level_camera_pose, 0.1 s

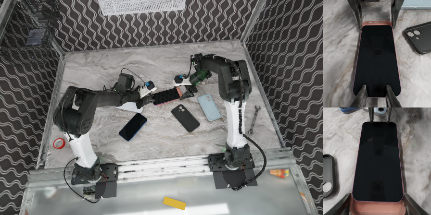R 76 832 517, -70 66 -26, -34 1 94, 75. L -64 814 470, 76 60 25, 31 -1 -95, 26. Camera 848, -2 89 46, 100 2 0
R519708379430566474466501594075 L484704368576560525531499405026

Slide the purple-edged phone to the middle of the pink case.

R519708379430566474466502594035 L485708368574563524533497406026
